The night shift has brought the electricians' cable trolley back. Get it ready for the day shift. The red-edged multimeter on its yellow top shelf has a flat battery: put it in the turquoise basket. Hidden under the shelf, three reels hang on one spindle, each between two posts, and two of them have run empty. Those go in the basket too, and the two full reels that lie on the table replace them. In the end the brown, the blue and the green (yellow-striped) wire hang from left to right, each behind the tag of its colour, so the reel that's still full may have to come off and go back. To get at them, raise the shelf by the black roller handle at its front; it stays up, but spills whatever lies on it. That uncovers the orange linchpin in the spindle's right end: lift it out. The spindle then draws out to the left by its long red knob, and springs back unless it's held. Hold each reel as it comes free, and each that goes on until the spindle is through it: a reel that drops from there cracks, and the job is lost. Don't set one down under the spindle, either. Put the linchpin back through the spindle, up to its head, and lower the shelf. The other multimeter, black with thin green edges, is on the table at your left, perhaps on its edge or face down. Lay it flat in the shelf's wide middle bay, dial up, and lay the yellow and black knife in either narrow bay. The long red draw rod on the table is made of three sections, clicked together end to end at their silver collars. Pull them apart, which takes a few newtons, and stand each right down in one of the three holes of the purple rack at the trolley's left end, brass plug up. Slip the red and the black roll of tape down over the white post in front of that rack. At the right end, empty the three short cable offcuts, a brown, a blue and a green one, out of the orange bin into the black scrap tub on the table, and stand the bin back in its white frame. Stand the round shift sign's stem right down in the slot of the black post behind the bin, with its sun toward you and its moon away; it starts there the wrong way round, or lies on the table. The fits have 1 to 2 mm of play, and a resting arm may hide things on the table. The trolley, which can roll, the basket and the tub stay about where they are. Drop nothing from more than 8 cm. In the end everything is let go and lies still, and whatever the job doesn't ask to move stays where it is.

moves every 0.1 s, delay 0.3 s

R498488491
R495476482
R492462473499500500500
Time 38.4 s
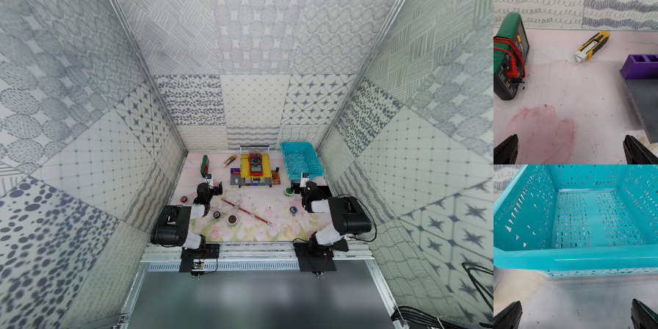C550 R590704382503544590600500496093 L445699377508540591600494494093

R489459469
R486466468493500500500
R483473470488501500500
R478472477486502500500
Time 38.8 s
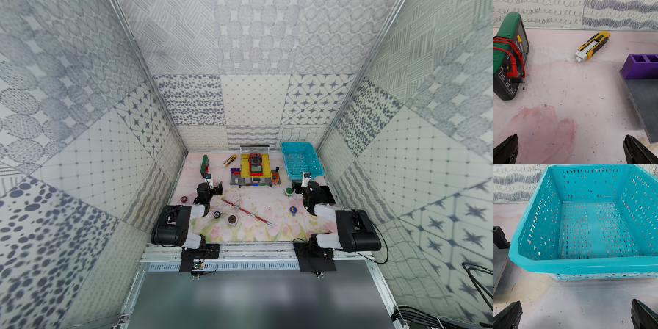C550 R587690376501539592600501498093 L445699377508540591600494494093

R475470481486503500500
R472473485486504499500
R472476488485505499500
R470477494486505498500
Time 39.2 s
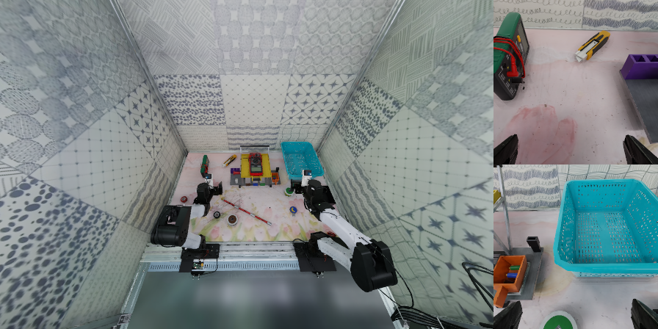C550 R577677370497544590600502502093 L445699377508540591600494494093

R470478499486506498500
R470482501488506498500
R472484503489506498500
R481489502491506498500
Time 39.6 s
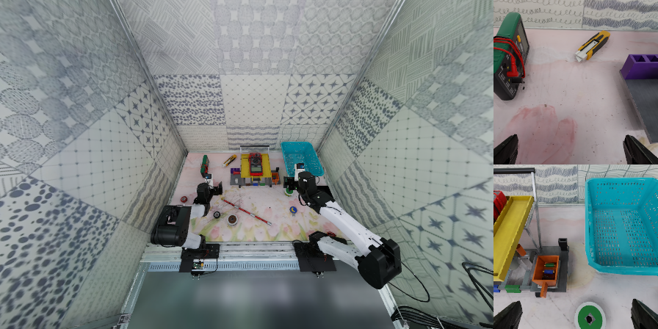C550 R563667369495555584600502505093 L445699377508540591600494494093

R480490505492505498500
R476490506493504498500
R476490507494504499500
R473491509495503499500
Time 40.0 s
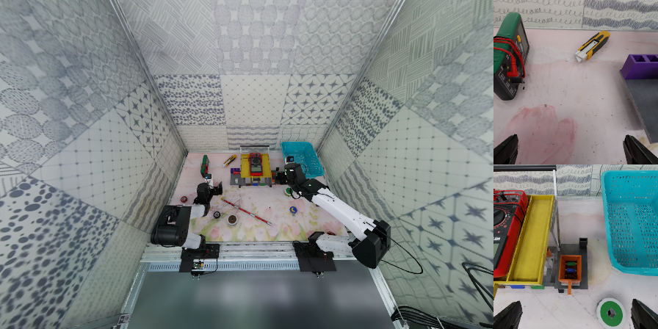C550 R553663371497563578600501503093 L445699377508540591600494494093

R473493511494504499500
R476493511495503498500
R473496512495503498500
R473499513495503498500
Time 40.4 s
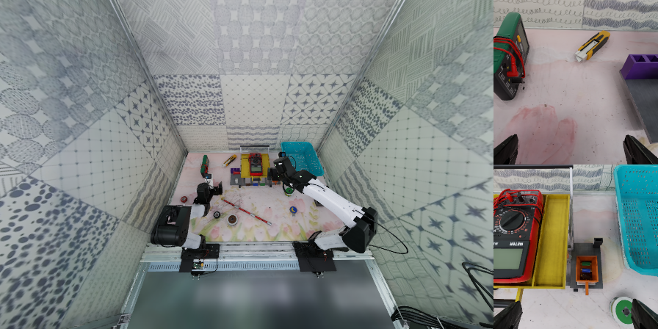C550 R541660374496568573600501504093 L445699377508540591600494494093

R475499512496503498500
R474501513496503498500
R472501514495502498500
R475499513496502498500
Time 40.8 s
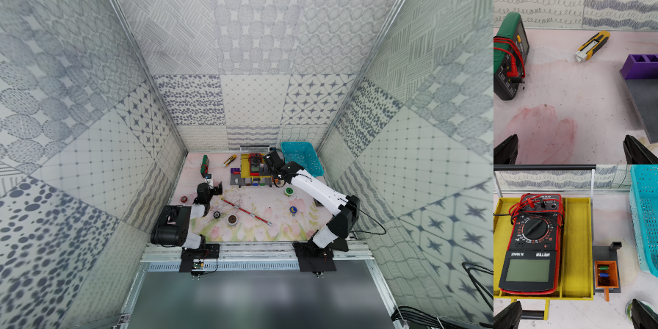C550 R532659379496571570600501504093 L445699377508540591600494494093

R477503513496502498500
R482506509495502498500
R483506510496502498500
R485506507496501498500
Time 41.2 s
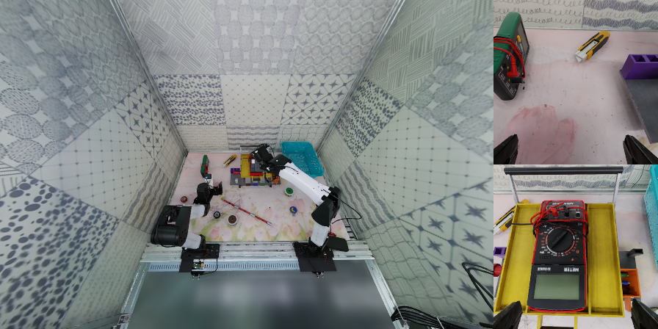C550 R520660385496574567600502504093 L445699377508540591600494494093

R492509505497501498500
R497509504498501498500
R500510504
R501509506
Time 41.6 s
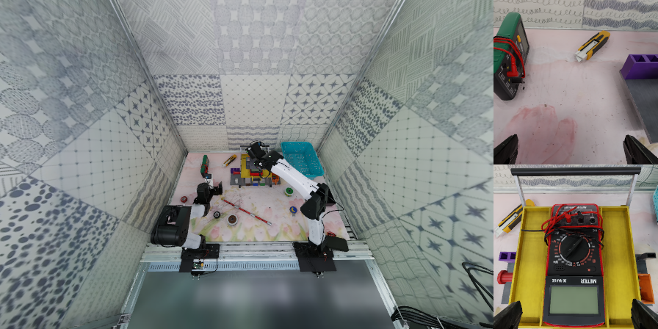C550 R515661389497576565600501503093 L445699377508540591600494494093

R501510508
R500510509
R500510510
R500509509
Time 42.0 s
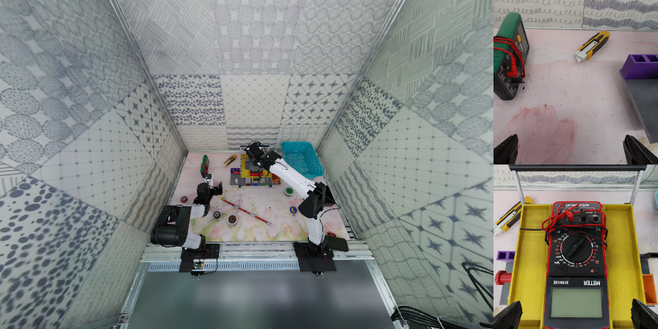C550 R515663389498577564600500503093 L445699377508540591600494494093

R500507507
R500506505
R500506504
R500506504
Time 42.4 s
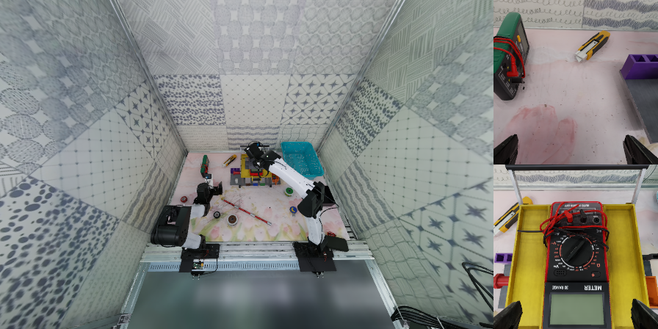C550 R515664391498577564600501502093 L445699377508540591600494494093

R501506503
R501504502
hold
hold
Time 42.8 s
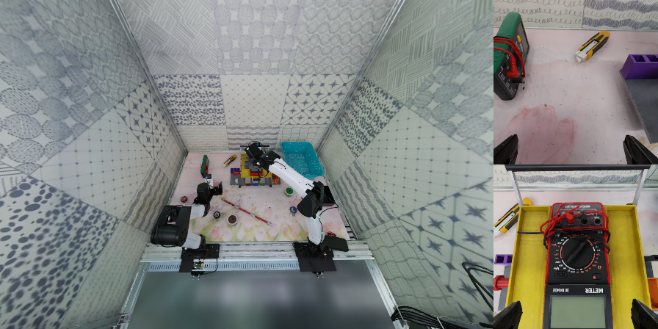C550 R514665391498577564600500502093 L445699377508540591600494494093

hold
R501511505
R501521509499499499500
R501519508
R499513509
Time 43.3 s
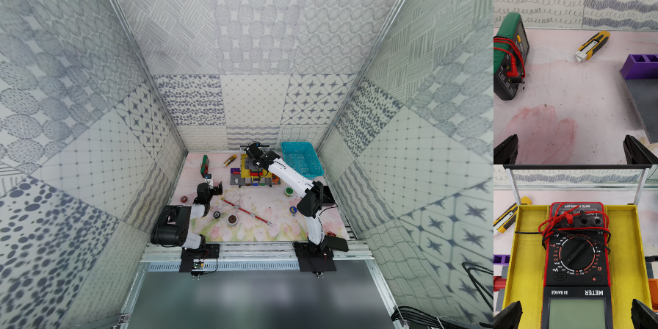C550 R514666392498577564600500503093 L445699377508540591600494494093

R497507509
R496506509
R497509509
R498511509
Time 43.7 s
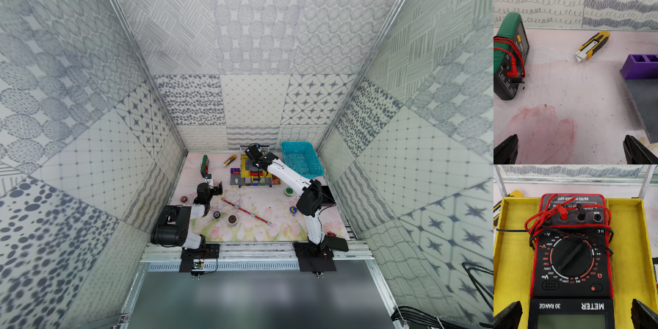C550 R515672394500578563600498503093 L445699377508540591600494494093

R498510508
R498509508
R498508507
R498507506
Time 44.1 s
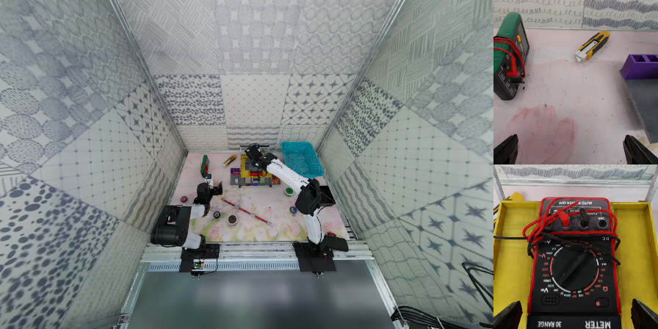C550 R515675398499578563600499503093 L445699377508540591600494494093

R498506505
R498506505
R499507505
R499506504
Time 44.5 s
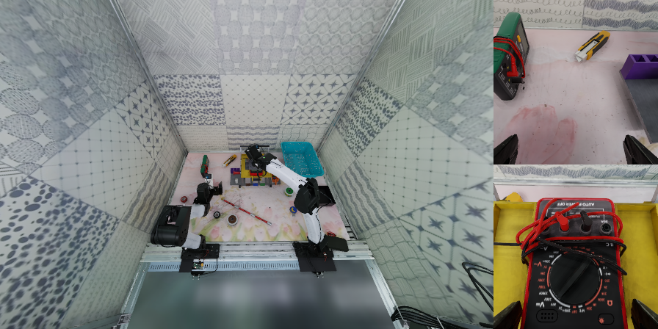C550 R515677399499577563600499503093 L445699377508540591600494494093

R499504502
R498501500
R498500500
hold
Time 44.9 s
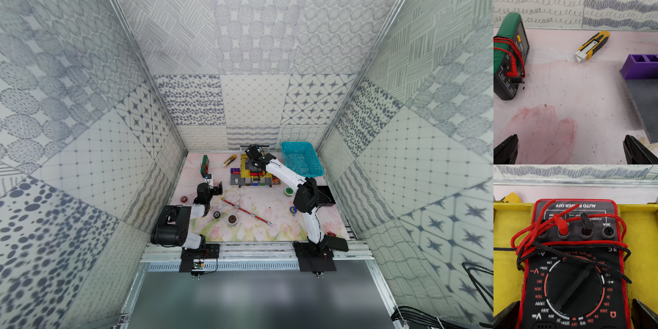C550 R515679401499577563600499503093 L445699377508540591600494494093

hold
hold
hold
hold
hold
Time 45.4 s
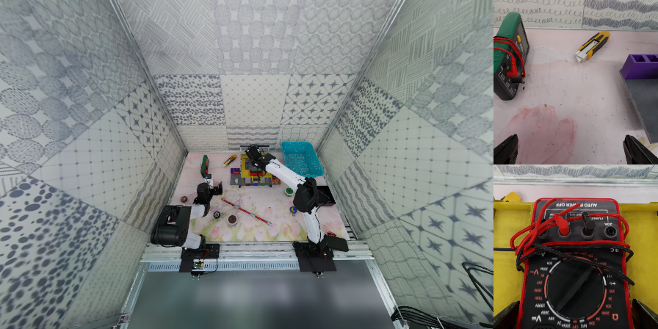C550 R515680401499578563600499503093 L445699377508540591600494494093

R500499500500500501460
R500499500500500501460
R500498500501500501460
R499499500500500501460
R500499500500500500460
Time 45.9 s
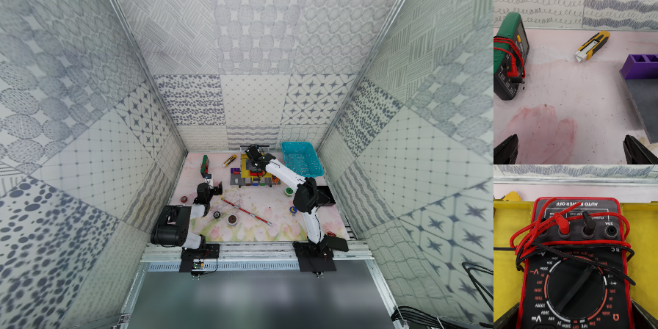C550 R515680401499578563600499503084 L445699377508540591600494494093

R500488500 L513496496502504508460
R500478500 L526491491503507515460
R498468499 L544484484505512527460
R497459498502500501490 L551478479508514535477
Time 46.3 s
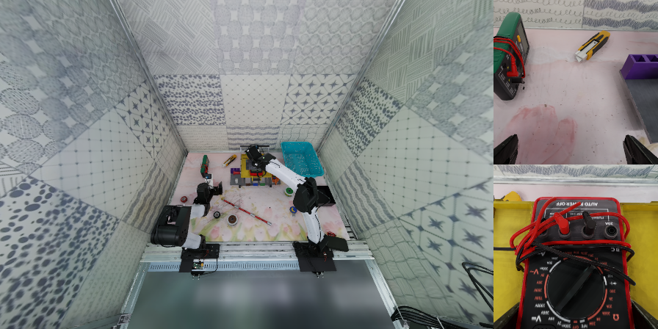C550 R515680401499578563600499503084 L445699377508540591600495493074

R503453499503501501490 L552478477509514541487
R510453499503501501490 L548481477508513545500
R526461495503501500490 L546481479509512547500
R541469491 L546476482511512547500
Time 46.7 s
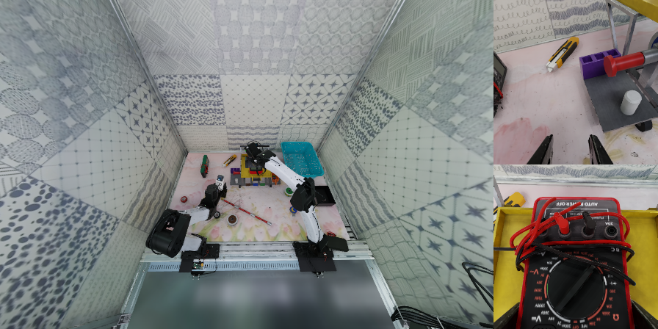C550 R514673401498579561600499504084 L466693371517536592594522474031

R565477489 L546472483512512547500
R579466493506501502490 L547474482512512547500
R582463506511501505490 L547477482511512548500
R577467519514499506490 L548482482510512550500
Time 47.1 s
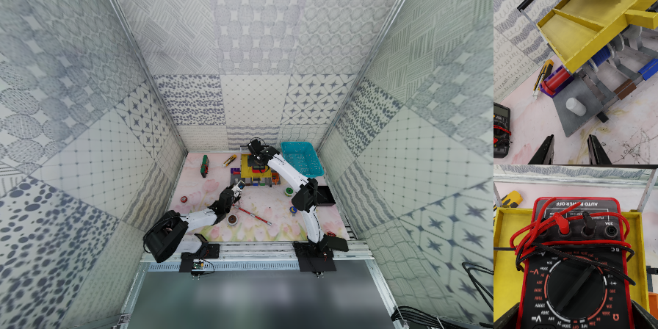C550 R523673398501584555600495505084 L486686363521534592568562461031

R569481530514497505490 L544485486510511547500
R565494534512495504490 L541487490509510543500
R562498536512494503490 L523497507506505532500
R562495537513494503490 L511504521504502522500
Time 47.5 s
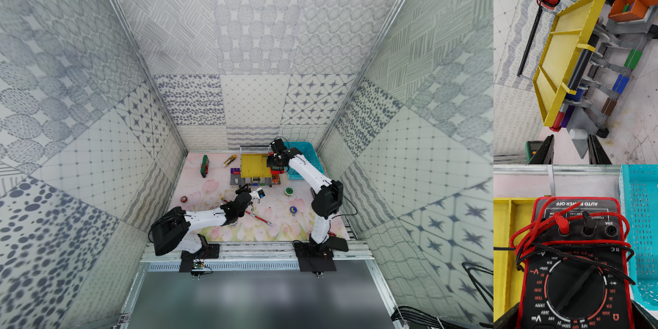C550 R554673399503584555600497499084 L506678357524532592528588462031

R560493541514493502490 L500507520502499513500
R558496546513493501490 L498504514502499507500
R554508553511493500490 L502496506
R551515558509493500490 L503493504
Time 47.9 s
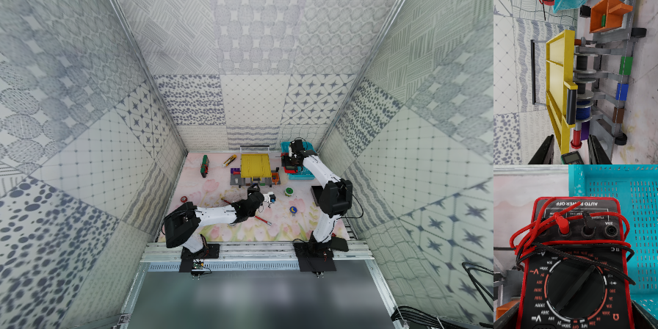C550 R578680407501583555600500499084 L512679359520535592502593464031

R544512562511493500490 L504494503
R540505565513494500490 L504494503
R526502553514494500490 L503495503
R515503541513495499490 L503496502
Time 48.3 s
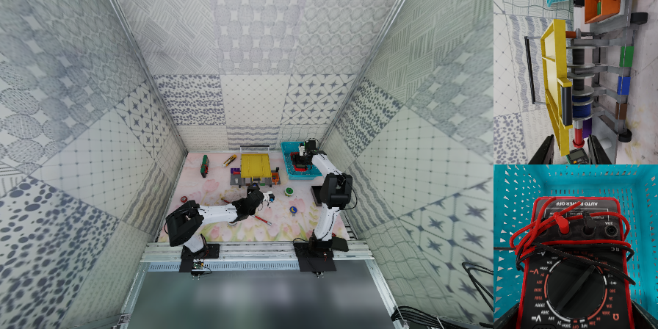C550 R598695420500585553600500499084 L512679360520534592499594465031

R503507525511495499490 L501499501
R499510520511496499490
R497507517511496500490
R497506515509497500490
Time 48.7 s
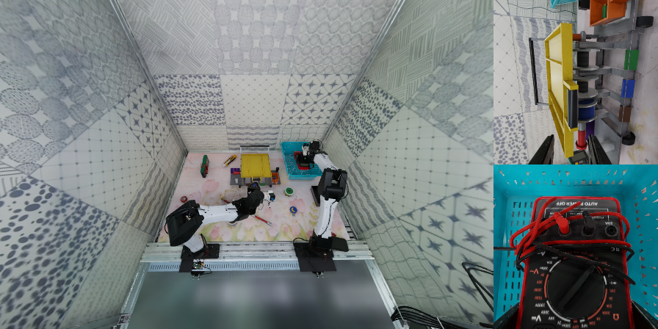C550 R607705429499583556600500501084 L513678361520533592500594466031

R497502516509498500490
R497498517510498500490
R498494515509498499490
R498492513508498500490
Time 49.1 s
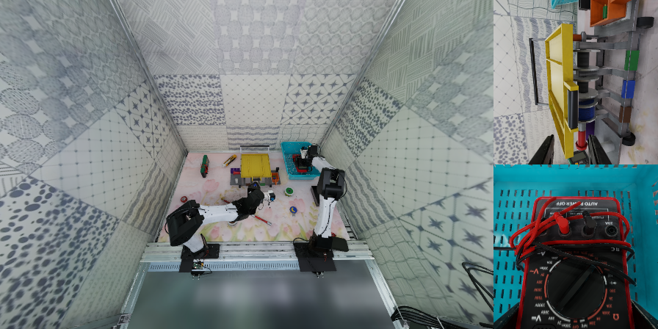C550 R607713430498582557600501503084 L513678361520533592500594466031

R498491511506499500490
R498490509506499500490
R497490509505499500490
R498490509505499500490
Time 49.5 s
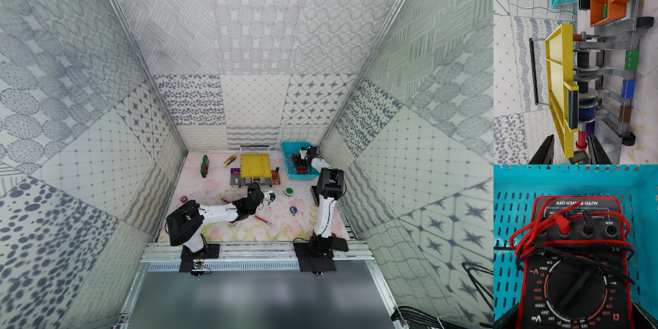C550 R607714432498581559600500503084 L513678361520533592500594466031

R498490508505499500490
R498491508505499500490
R498492506504499500490
R498494504
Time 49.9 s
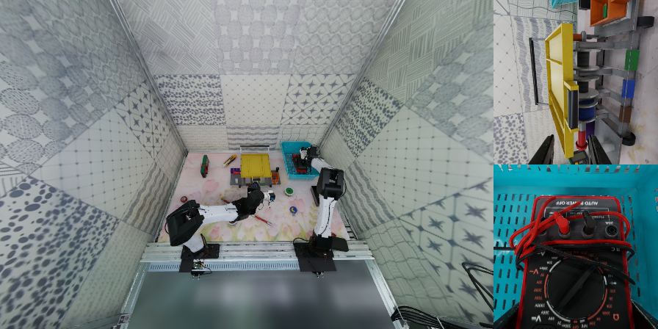C550 R607714432498580560600500503084 L513678361520533592500594466031

R499496501
R499497500
R499497500
R499497500
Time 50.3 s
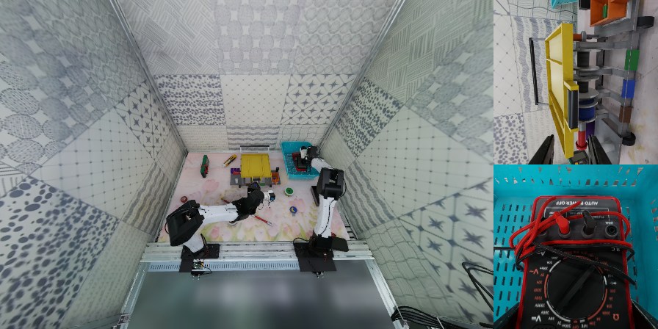C550 R607712434497578563600500504084 L513678361520533592500594466031

R499497500
R499497500
R500497500
R500498499
R501498499
R501497499
R501497500
R501497500
R501497500500500500514
R501497500500500500509
R501498500500500500508
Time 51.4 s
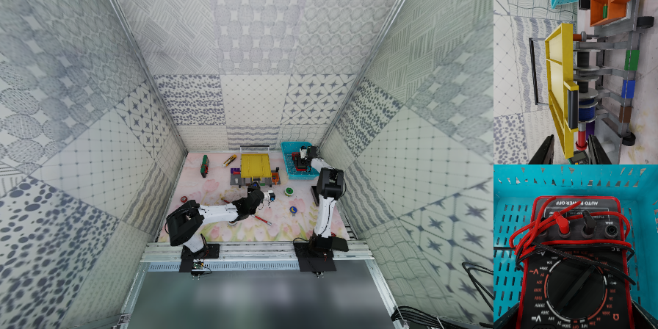C550 R606712434497578563600500504084 L513678361520533592500594466031

R500500498
R501503496
R500505496
R501496489 L502504511
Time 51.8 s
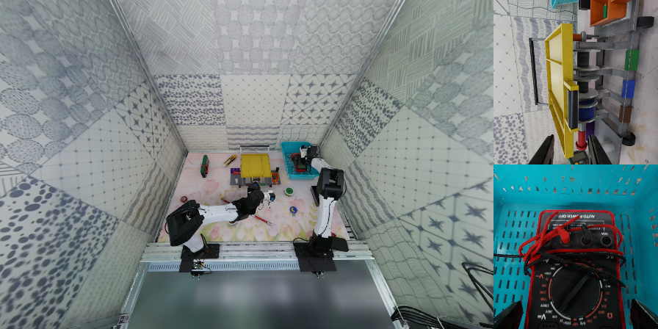C550 R606710435497576565600500505092 L513678361520533592500594466031

R501488482 L504508522
R501480475 L505508526
R500480474 L508501521
R501488476496500500500 L509493514502502497500
